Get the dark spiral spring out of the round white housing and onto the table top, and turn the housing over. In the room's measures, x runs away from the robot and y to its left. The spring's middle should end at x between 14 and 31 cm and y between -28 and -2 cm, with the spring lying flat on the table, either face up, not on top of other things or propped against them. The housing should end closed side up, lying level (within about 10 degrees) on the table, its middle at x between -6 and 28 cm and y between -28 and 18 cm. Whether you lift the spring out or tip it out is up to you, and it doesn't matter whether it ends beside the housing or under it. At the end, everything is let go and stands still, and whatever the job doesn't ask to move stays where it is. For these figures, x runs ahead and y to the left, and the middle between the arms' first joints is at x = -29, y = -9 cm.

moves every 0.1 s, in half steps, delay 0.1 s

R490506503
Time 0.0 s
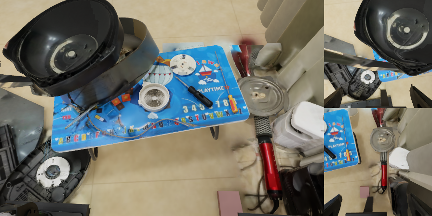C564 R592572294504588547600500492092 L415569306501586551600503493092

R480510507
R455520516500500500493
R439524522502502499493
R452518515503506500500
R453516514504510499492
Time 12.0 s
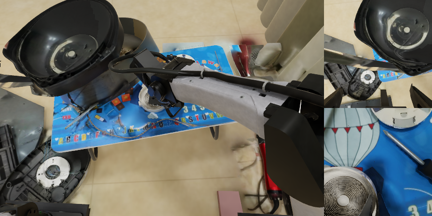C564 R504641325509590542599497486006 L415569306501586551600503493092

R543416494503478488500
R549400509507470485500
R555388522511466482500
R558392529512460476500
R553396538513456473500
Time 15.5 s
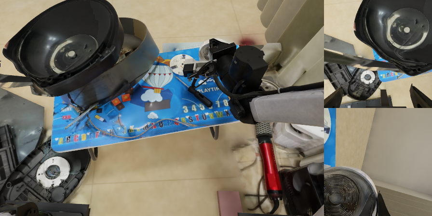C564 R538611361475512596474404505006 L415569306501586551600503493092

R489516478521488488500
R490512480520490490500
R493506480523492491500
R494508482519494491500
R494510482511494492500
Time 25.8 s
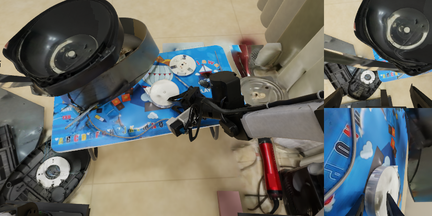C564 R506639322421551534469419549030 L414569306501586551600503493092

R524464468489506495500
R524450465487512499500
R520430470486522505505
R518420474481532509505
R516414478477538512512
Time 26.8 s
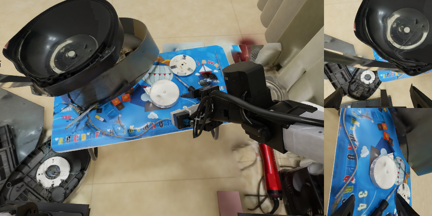C564 R515620311436565540489440580061 L414569306501586551600503493092

R495408504492532516509
R496426505495524514500
R495448504498516511500
R492458503503508510500
R490460500505504511500
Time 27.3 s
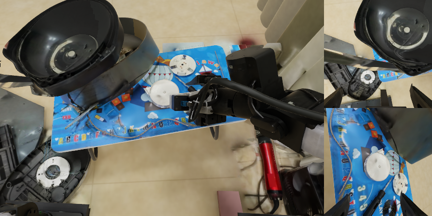C564 R516612311441567545503446584069 L414569306501586551600503493092

R489462498507500510500
R489462498507500510500
R489462498507498510500
R489462498507498510500
R489462498509498509500
R489462498509498509500
R489462498509498509500
R489462498509498509500
R489462498509498509500
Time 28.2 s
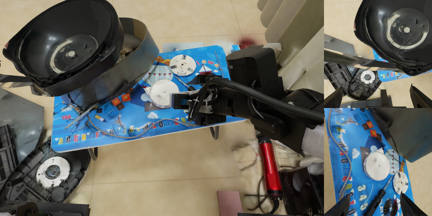C564 R516612311440566546505446584069 L414569306501586551600503493092

R489468498506498508500
R491478501504500505500
R494488502
R496492501
R496492501
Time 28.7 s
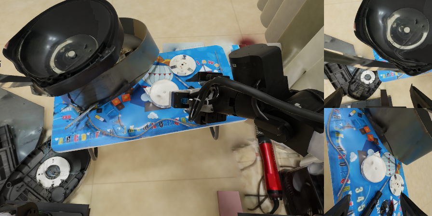C564 R515608311439564547506444583069 L414569306501586551600503493092

R496492501
R498492501
R498492501
R498494501
R498494501
R498494501
R498494501
R498494501
R498494501
R498494501
R498494501
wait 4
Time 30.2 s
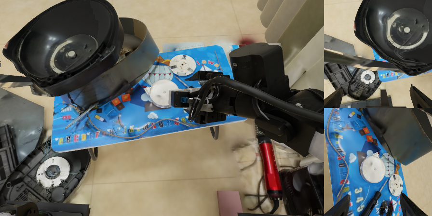C564 R515607311439563547506444583069 L414569306501586551600503493092

hold
hold
hold
hold
hold
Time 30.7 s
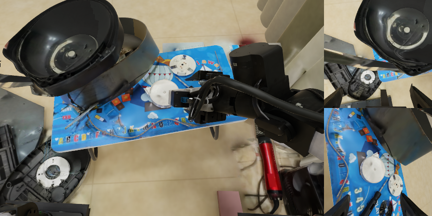C564 R515607311439563547506444583069 L414569306501586551600503493092

hold
hold
hold
hold
hold
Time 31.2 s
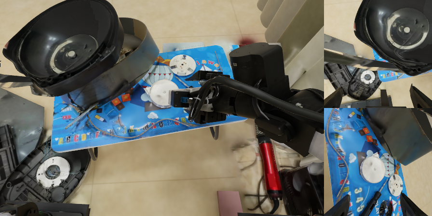C564 R515607311439563547506444583069 L414569306501586551600503493092

done
